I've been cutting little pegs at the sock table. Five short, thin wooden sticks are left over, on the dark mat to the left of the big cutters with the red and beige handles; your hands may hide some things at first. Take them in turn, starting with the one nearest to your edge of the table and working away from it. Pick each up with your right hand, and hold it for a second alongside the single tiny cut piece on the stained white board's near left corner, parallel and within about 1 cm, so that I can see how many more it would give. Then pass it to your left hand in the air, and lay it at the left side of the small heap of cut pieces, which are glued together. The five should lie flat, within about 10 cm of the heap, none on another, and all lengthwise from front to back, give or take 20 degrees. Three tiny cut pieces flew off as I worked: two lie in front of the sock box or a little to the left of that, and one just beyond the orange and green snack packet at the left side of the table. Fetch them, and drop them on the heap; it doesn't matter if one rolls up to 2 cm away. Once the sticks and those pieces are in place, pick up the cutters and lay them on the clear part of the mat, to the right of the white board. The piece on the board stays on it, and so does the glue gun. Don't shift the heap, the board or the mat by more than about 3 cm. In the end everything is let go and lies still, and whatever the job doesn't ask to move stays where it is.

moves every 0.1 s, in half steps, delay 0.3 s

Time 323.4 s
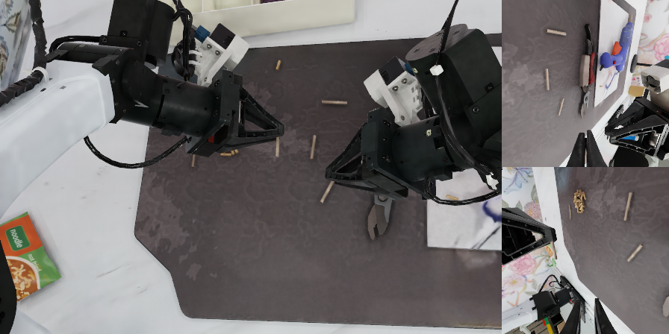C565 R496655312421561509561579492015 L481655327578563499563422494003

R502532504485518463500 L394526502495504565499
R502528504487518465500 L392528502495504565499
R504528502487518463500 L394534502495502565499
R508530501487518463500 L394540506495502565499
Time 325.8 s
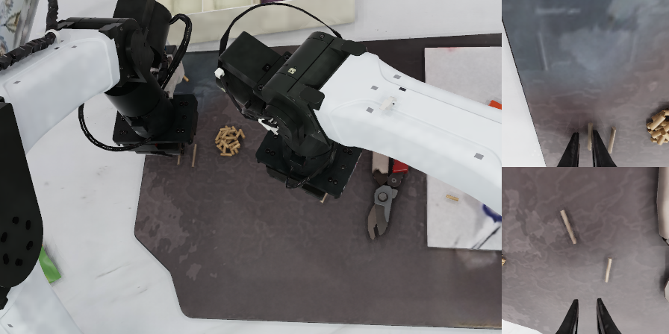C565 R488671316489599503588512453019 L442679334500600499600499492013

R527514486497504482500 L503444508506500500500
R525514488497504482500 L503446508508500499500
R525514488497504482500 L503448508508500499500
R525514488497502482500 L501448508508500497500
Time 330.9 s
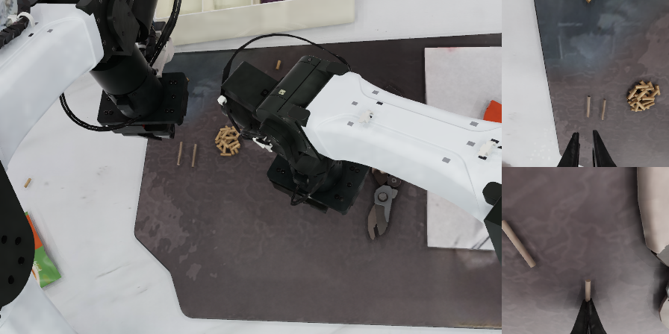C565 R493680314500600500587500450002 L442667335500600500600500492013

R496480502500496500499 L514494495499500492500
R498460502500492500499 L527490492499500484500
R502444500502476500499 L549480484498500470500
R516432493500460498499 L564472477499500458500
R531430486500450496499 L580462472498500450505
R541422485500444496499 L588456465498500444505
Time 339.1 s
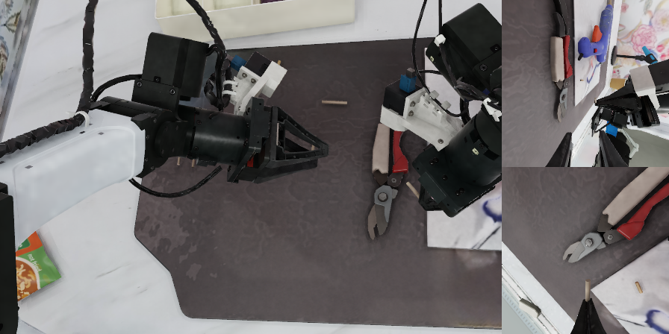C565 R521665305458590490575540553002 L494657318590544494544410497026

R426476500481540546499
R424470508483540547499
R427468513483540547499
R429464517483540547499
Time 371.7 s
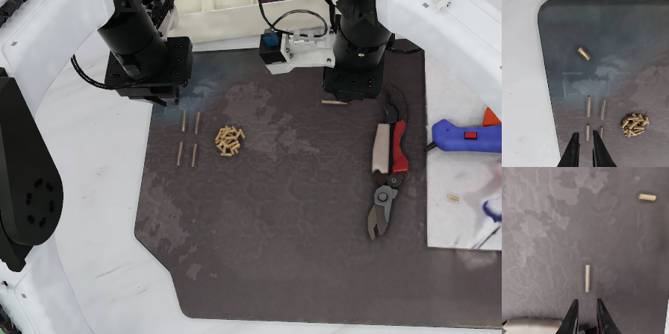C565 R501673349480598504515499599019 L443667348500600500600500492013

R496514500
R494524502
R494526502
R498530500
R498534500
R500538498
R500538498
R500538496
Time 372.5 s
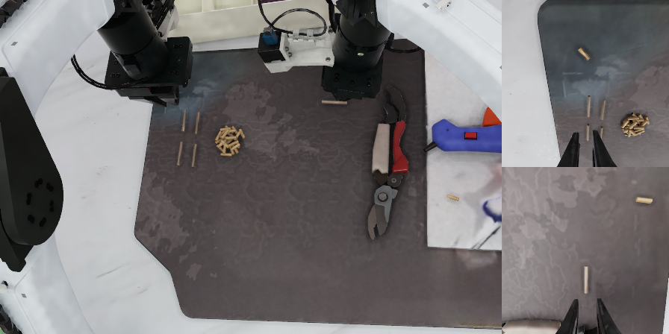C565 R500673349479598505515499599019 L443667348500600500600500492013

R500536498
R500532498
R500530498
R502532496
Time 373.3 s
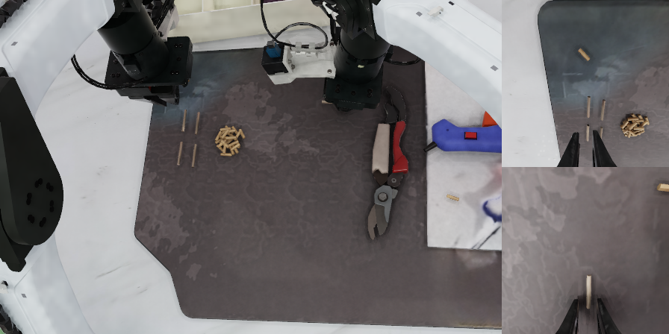C565 R501679349480598503515500599019 L443667348500600500600500492013

R498512500
R498512500
R500512500
R498512500
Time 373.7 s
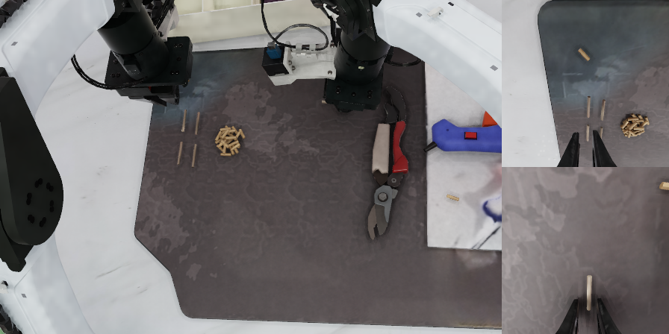C565 R501680349480598503515500599019 L443667348500600500600500492013

R498512500
R500512500
R500512500
R500506500500502498490
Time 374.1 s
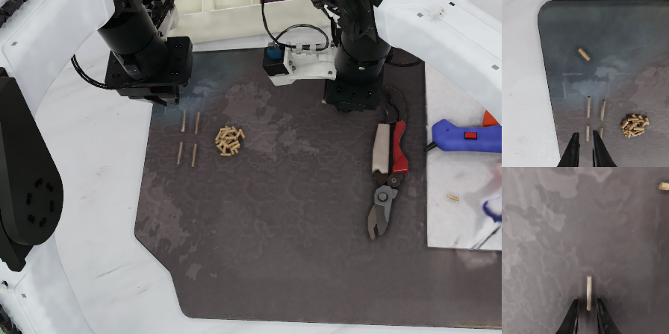C565 R501680349480598504515499599019 L443667348500600500600500492013

R500500500500502498490
R500500502502502498491
hold
R506502496
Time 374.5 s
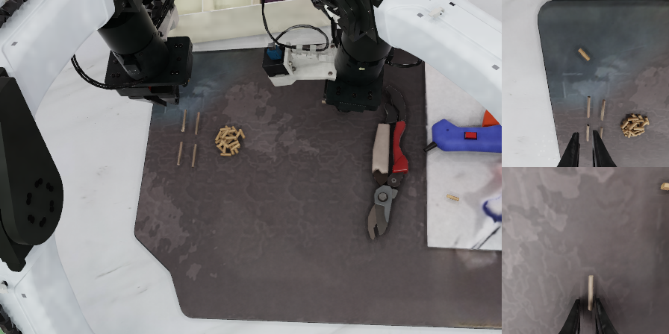C565 R500680349479598504515499599010 L443667348500600500600500492013

R508500495
R506500496
R506500496
R506500496498502496496
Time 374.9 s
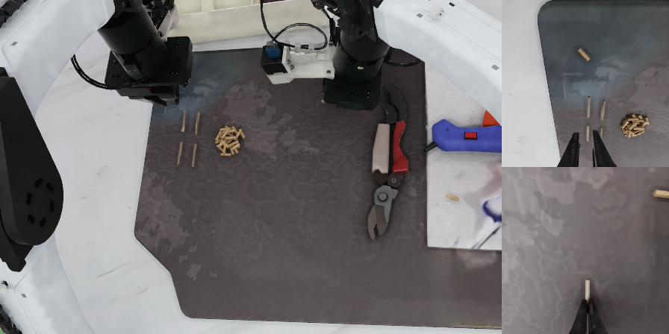C565 R500680349478597505515498599004 L443667348500600500600500492013

R506500496
R504500500
R504500500
R504500500
R504476498 L513494491499500492500
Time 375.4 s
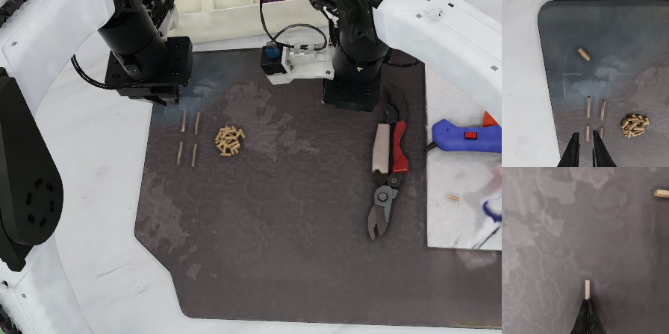C565 R500680349479598505516498599002 L443667348500600500600500492013

R504454498 L527490484499500484500
R509432487500506502499 L544482473498500472500
R520426474498510502499 L556470470501500464500
R526436466496510500499 L556458476503500466500
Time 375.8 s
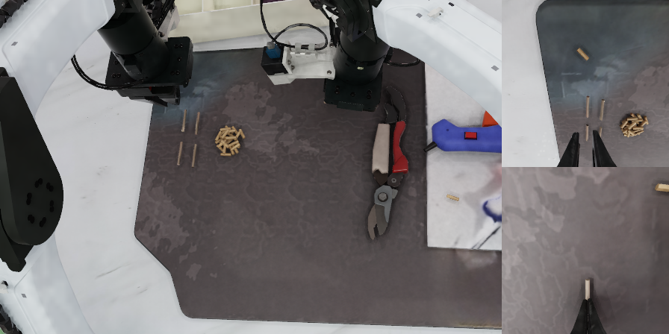C565 R501678349480598505516499599002 L444668348502600499600498492013

R535434455500510504499 L560448477507500461505
R542444449504512506499 L566446477507500459505
R546456444504512506499 L566452471505500460500
R541466455509514509499 L570452473505498458500
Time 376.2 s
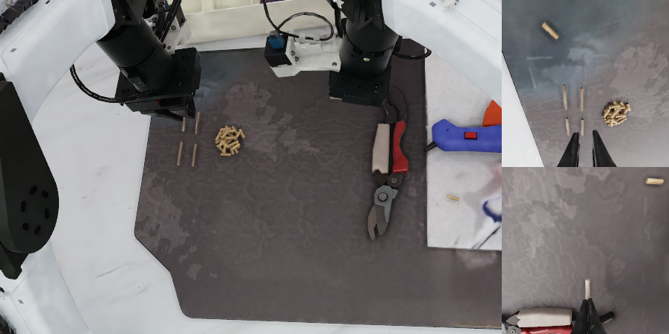C565 R504670345482598504520500598002 L450668343515599495599484493014

R537478461513514511499 L572454473505498456500
R539488459511514509499 L570454473505498456500
R539490459511514509499 L572454475505498456500
R539488461513514511499 L574454474505500454500
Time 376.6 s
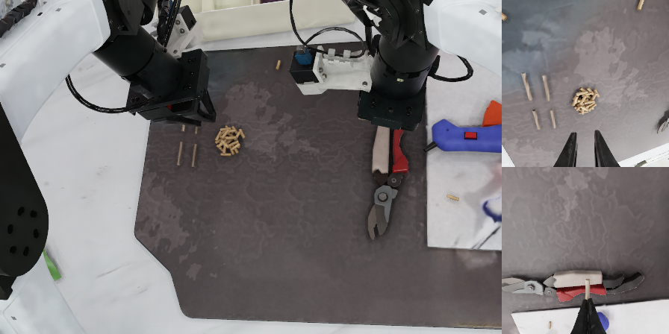C565 R513665332484599502525502597002 L458665338532594494594467493017

R543490461511514511499 L572454475505500456500
R543494459511514509499 L574456474505500454506
R543498459511514509499 L574456474506498451506
R543504457509512509499 L574456476507498453500
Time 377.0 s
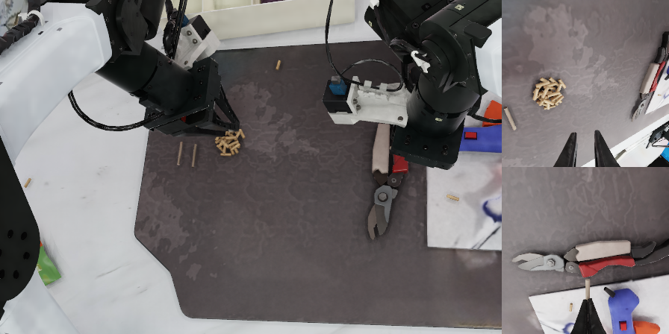C565 R521665321485599503531502595002 L467663333549587493587451495017

R541520459507514510499 L580456474506498447500
R536532467507514510499 L584456476506500445500
R525534480507512508499 L573456481506500451500
R510530497509508507499 L567454487509500453500
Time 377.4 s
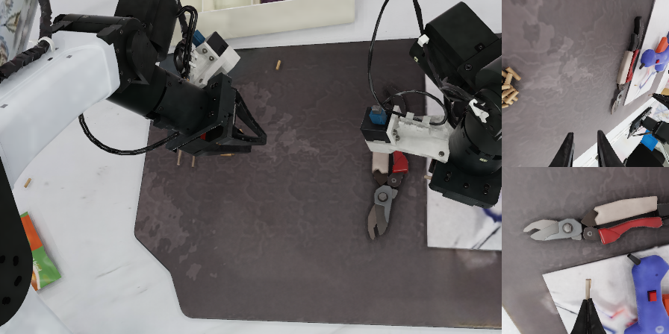C565 R530666311484599506537501593002 L475662326564577491577436497022

R497524512511504509499 L562452491509498457500
R495522516509504509499 L556452492509500459500
R495520514507502508499 L550452494509500463500
R497516512506502506499 L542452499510500467506
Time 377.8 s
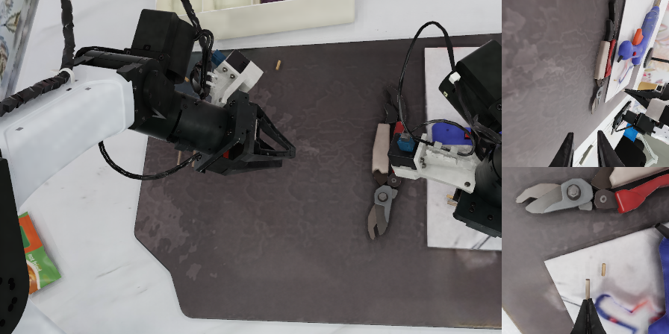C565 R535672305484599506542501591002 L484663321577564491564423500022

R497514510504502506499 L538454497510502471506
R499516508 L534454499510502473500
R499516508 L532456498510502475500
R500518506 L524458498510502479500
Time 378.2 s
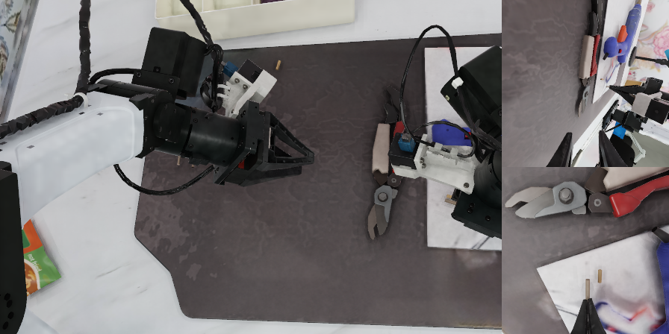C565 R535674306483598509542499591002 L490662319584554492555416502026

R502520504 L520456501511504481500
R502522504 L516456505511504483500
R502522504 L512460503511504485500
R500522504 L512462501509504487500
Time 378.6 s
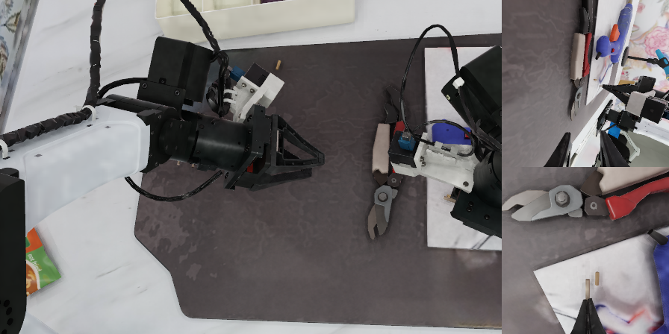C565 R534674307482598511543498590002 L492662318587550493550413502028

R500522504 L510464499509504489500
R500520502 L508470499507504491500
R502518502 L506480500506504494500
R502516502 L504490500
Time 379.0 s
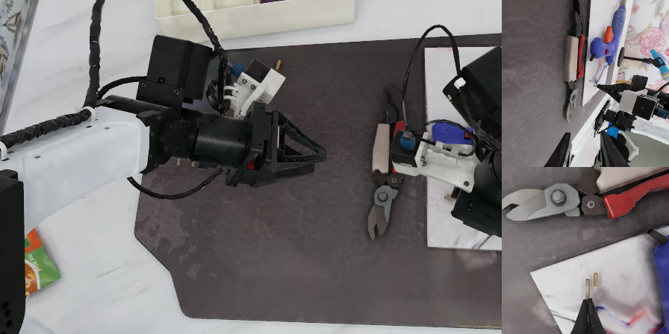C565 R535675308482598511543498590002 L493660319588547493547412501028

R502516500 L502496500
R500514500
R496508500
R494502500
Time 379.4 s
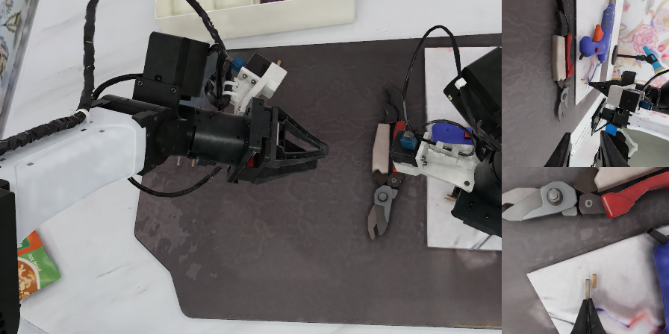C565 R535676308482598511544498590002 L494657318590544493544410498028

R496500500
hold
hold
hold
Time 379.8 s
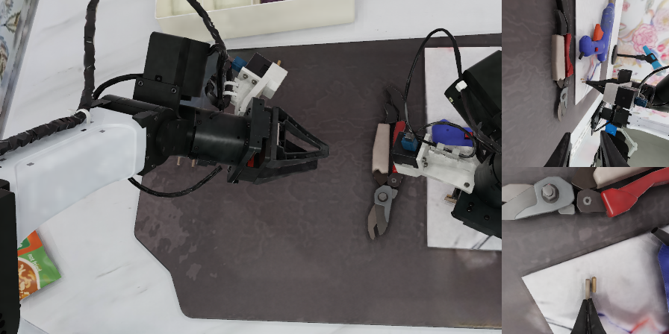C565 R535677308481598511544499590002 L494657318590544493544410498028

hold
hold
hold
R500482498498502500499
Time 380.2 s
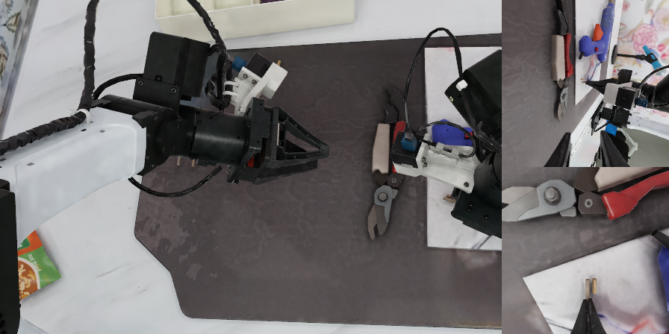C565 R535677308481598511544499590002 L494657318590544493544410498028

R500464498496504502499
R494448498491514513499
R486434503490526523499
R474430502488536531499
R466430499487540535499
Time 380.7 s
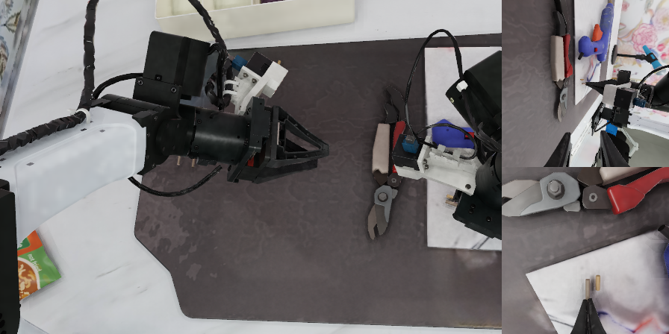C565 R535677307481598508544501590002 L494657318590544493544410497028

R454438495483542537499
R446444496483544537499
R440452496483546537499
R434456501485546539499
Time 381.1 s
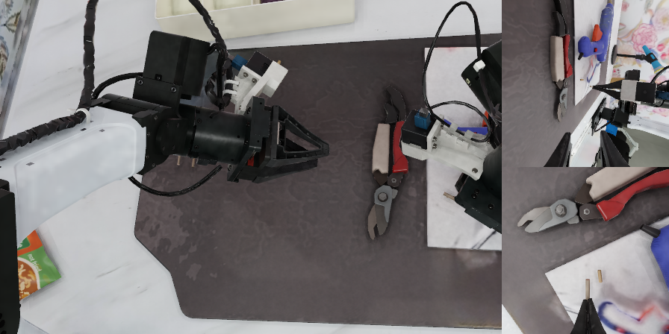C565 R533671307471595505556513582002 L494657318590544493544410497028

R432460501485546541499
R431468495483544541499
R431470495483544541499
R428466499485546543499
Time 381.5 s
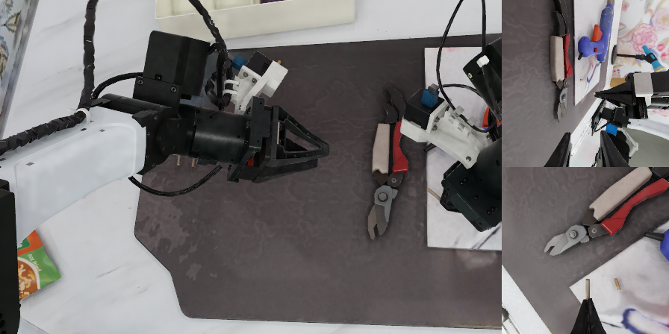C565 R527667306458590504569530566002 L494657318590544493544410497028

R426462504487546543499
R424458508487546545499
R425454516487546545499
R425452520489546545499
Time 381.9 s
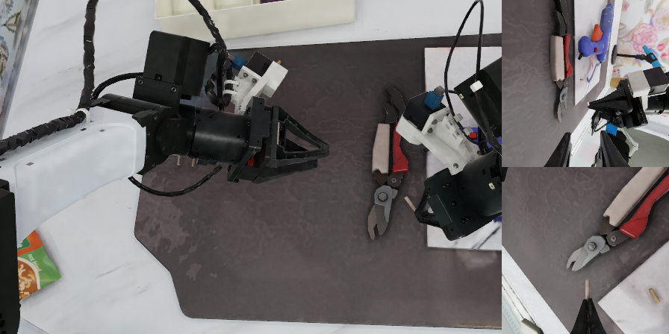C565 R519668303446584504575547546002 L494657318590544493544410497028

R426448528489546547499
R426444532491546547499
R429438537491546547499
R431438541491546547499
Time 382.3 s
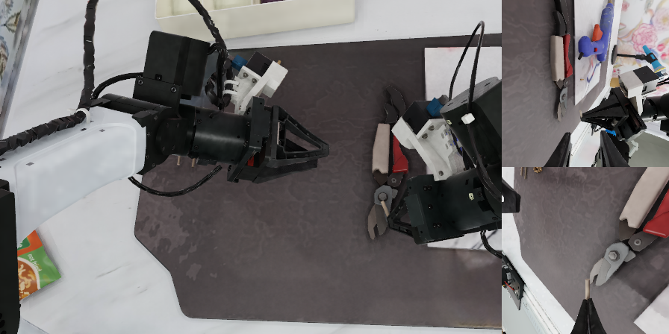C565 R510668302434575511575563521002 L494657318590544493544410497028

R437442547493540539499
R446448550496532530499
R453454548500524524499
R457448545505518520499
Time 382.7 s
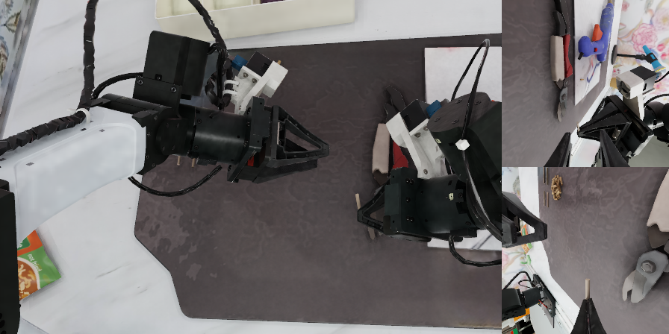C565 R503665304426565518566575504002 L494657318590544493544410497028

R457442545511514517499
R459442543513510515499
R463448539513506513499
R465452537513506511499
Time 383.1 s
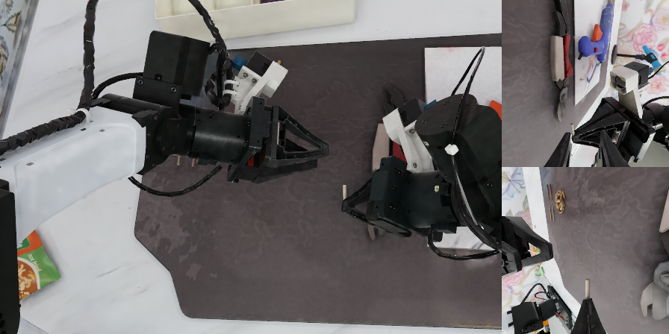C565 R499664307424561522561579492002 L494657318590544493544410497028

R466454535513504511499
R470454530513504509499
R474458526511504509499
R478460524511504509499
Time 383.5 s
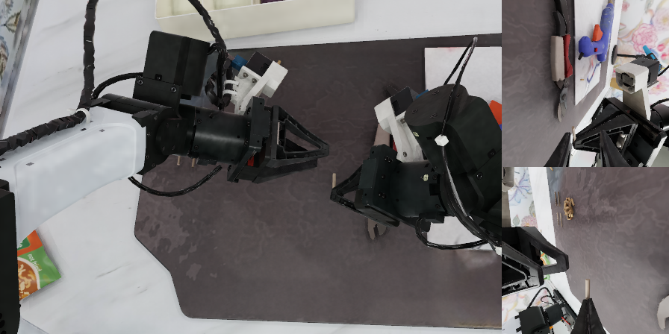C565 R496662309423560524560580492002 L494657318589544493544410497028

R479464520511504507499
R479466520511504507499
R479464520511504507499
R483468517509504507499
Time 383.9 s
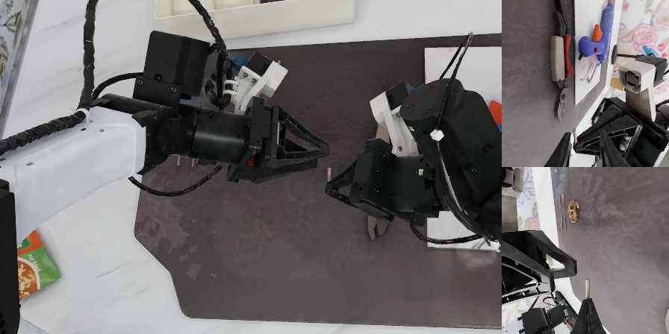C565 R495661311423559524559580492002 L494657318589544493544410497028

R489478515506502506499
R495486508504502504499
R496492504
R498496502
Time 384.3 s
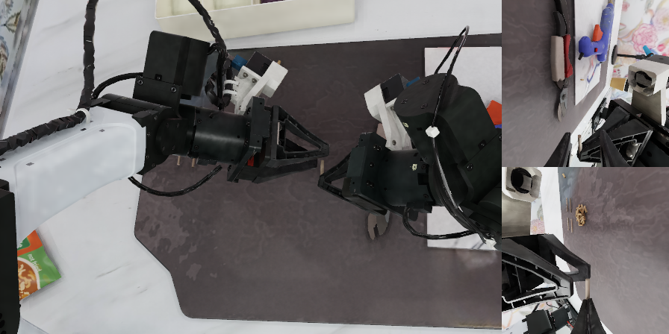C565 R493658312422557527557582494002 L494657318589544493544410497028

hold
hold
hold
hold
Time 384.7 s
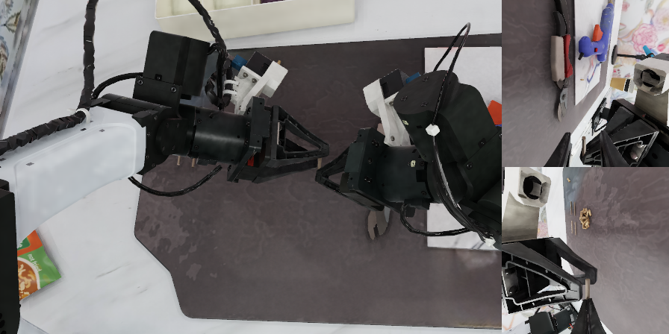C565 R493657313422556528557582494002 L494657318589544493544410497028

L500500500500500500473
L500500500500500500472
L500500500500500500490
hold
hold
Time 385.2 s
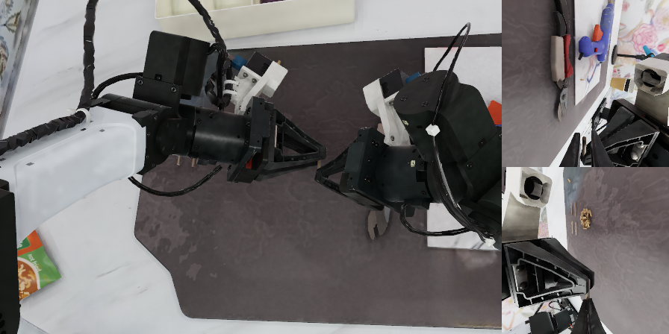C565 R493657313422556529556582494002 L494657318589545493545411497003

hold
R500500498500498500514
R500500498500498500514
R500500498500498500511
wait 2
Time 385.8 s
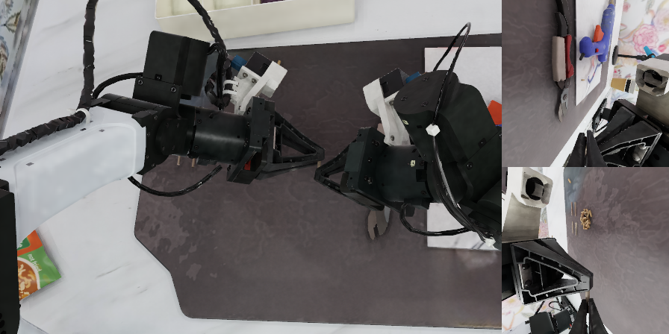C565 R493657313422556529556582494009 L494657318589545493545411497003

hold
R512492495
R525484492
R533480491 L484500507500500502499
R537478487 L469502514500500506499
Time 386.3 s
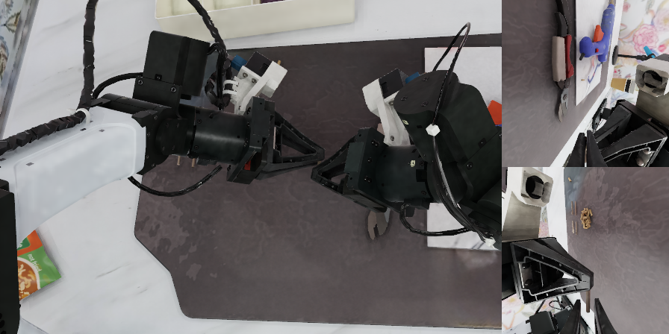C565 R492657313422555528556582494015 L494657318589545493545411497003

R539490491498500494506 L447504522501500520499
R541506491495500488506 L430512525500500532499
R540514493491500483506 L415526522497500544499
R536512497490500479500 L407544517492500555499
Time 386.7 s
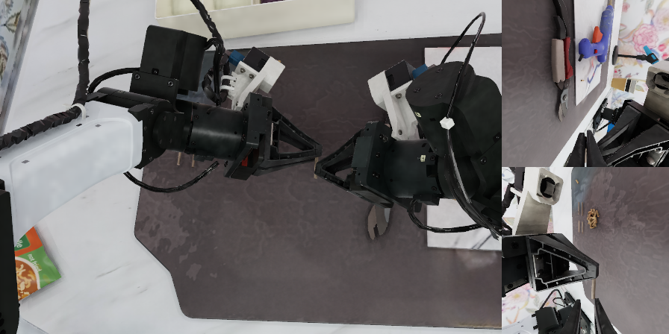C565 R494652313420553528555584497016 L493655320589545494545411495003

R532502502492500477505 L399556512489500561499
R531498506494500474500 L394558508487500563499
R535506507492500471505 L390556508489500565499
R539516507489502467500 L388554508489500565499
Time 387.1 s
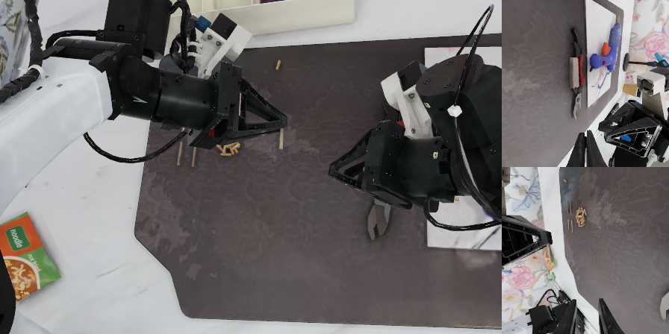C565 R498653313425561525561579494024 L481652329579561499561421491003

R541526509487502463505 L388552510489500565499
R543536507485502461500 L387550512487498565499
R544540505483502461505 L385550513487498565499
R544538505483502461500 L383548513487498565499
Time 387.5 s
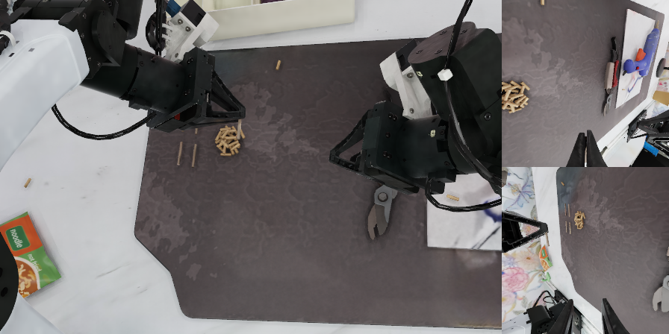C565 R500650315429567524567574494030 L469654333563577501577437490003

R544534505485502461505 L384558511487498565499
R544534505485502461500 L387566512489498565499
R546534503485502461505 L396582508489498565499
R548534500485504461500 L404592507489498565499
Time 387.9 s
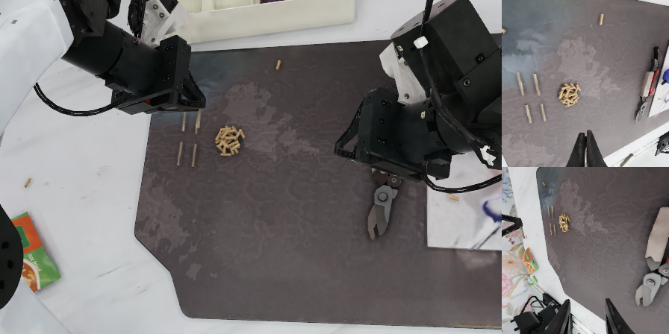C565 R502651317439577521577563492035 L456656339541591504591459490003

R548536500483504461505 L424600504492498555499
R548534500483502461500 L440602498493498545499
R544530497486502467500 L457586489490498533499
R546532495486502467500 L467576490492498523499
